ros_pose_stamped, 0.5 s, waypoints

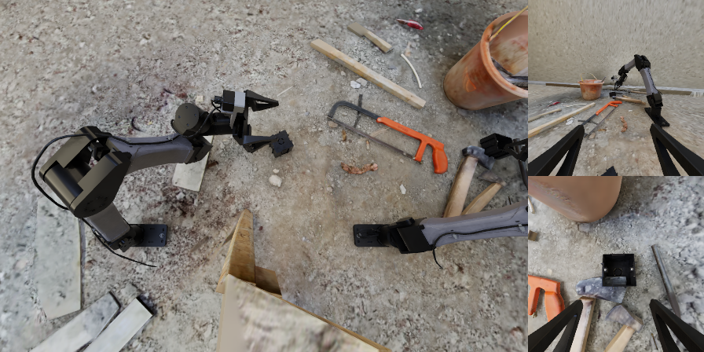R 253 -800 109, 49 -6 -87, -28 -96 -9, 92. L 283 -31 244, -4 -98 21, -100 4 2, 92. Camera 48 -10 714, 20 0 -98, 0 -100 0
right_pose: {position: {x: 0.2527, y: -0.8003, z: 0.1089}, orientation: {x: -0.956, y: 0.148, z: -0.255, w: 0.008}}
right_gripper: {position: 0.0916}
left_pose: {position: {x: 0.2834, y: -0.0315, z: 0.2442}, orientation: {x: 0.440, y: -0.450, z: 0.534, w: 0.564}}
left_gripper: {position: 0.0917}

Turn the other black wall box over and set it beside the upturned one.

right_pose: {position: {x: 0.2936, y: -0.8133, z: 0.0386}, orientation: {x: -0.956, y: 0.143, z: -0.257, w: 0.013}}
right_gripper: {position: 0.0920}
left_gripper: {position: 0.0920}
